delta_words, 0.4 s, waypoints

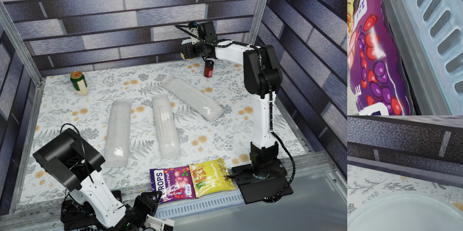R 78 656 963, -36 53 76, 91 0 42, 74. L -53 822 323, 55 44 71, -26 90 -36, 50. Camera 851, 0 76 65, 100 0 0

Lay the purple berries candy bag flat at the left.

R left 59 up 9 away 2 tipaway 1 ccw 5 tipleft 1 close 13 L down 4 away 9 tipaway 3 tipright 1 close 1
